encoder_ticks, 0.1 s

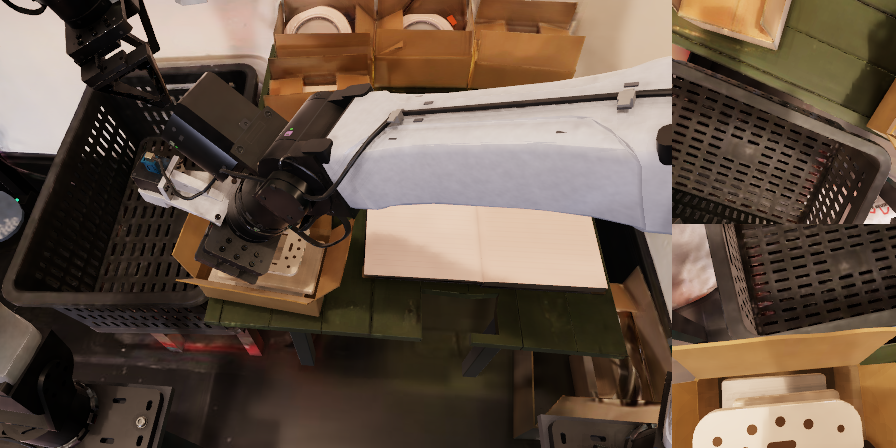R joints 67 113 85 -30 -2 -12, 191 146 87, 17 49 -85, 97 -21 7, 65. L joints -3 99 98 -80 17 62, 340 239 196, 12 -30 -95, -92 -39 1, 94. Camera -65 -11 550, 52 7 -85, 8 -100 -4
2807,3335,3011,1701,2026,1908,65,2010,3179,3164,1133,2245,2754,94

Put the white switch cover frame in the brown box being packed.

2799,3340,3000,1706,2010,1907,60,2010,3179,3164,1133,2245,2754,95
